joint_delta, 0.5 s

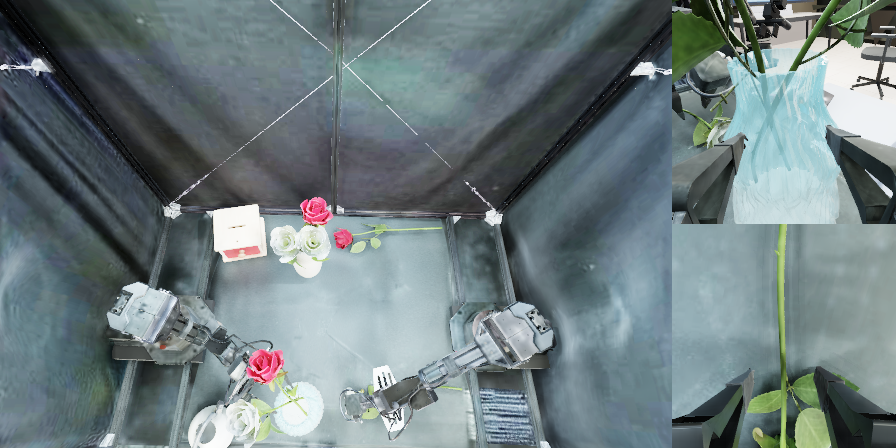R joints 28 14 20 3 63 16, -171 -171 53, 3 -14 -99, -98 -21 0, 43. L joints -17 11 67 19 -79 -3, -183 124 145, -59 -81 -2, -81 59 -1, 61. Camera -175 4 1149, 44 -1 -90, 2 -100 2

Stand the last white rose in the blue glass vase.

R501514513500473499484
